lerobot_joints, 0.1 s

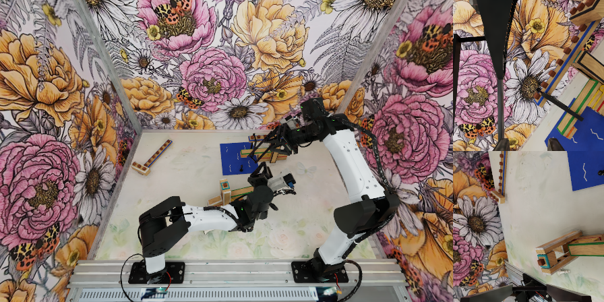R joints 12 101 115 -74 -43 38, 362 -113 321, 23 74 -63, -13 -62 -77, 47. L joints -69 105 66 39 -55 54, 303 -98 260, 97 -24 0, -14 -57 -81, 27. Camera -124 54 866, 64 -1 -77, -1 -100 1
{"right_j1.pos": 11.6, "right_j2.pos": 100.6, "right_j3.pos": 115.3, "right_j4.pos": -73.7, "right_j5.pos": -43.1, "right_j6.pos": 37.6, "right_grip.pos": 51, "left_j1.pos": -68.9, "left_j2.pos": 105.0, "left_j3.pos": 65.5, "left_j4.pos": 39.0, "left_j5.pos": -55.1, "left_j6.pos": 54.2, "left_grip.pos": 29}

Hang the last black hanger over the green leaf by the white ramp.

{"right_j1.pos": 11.6, "right_j2.pos": 100.7, "right_j3.pos": 115.8, "right_j4.pos": -73.7, "right_j5.pos": -43.7, "right_j6.pos": 37.6, "right_grip.pos": 2, "left_j1.pos": -70.3, "left_j2.pos": 101.7, "left_j3.pos": 64.2, "left_j4.pos": 41.2, "left_j5.pos": -58.1, "left_j6.pos": 54.5, "left_grip.pos": 29}
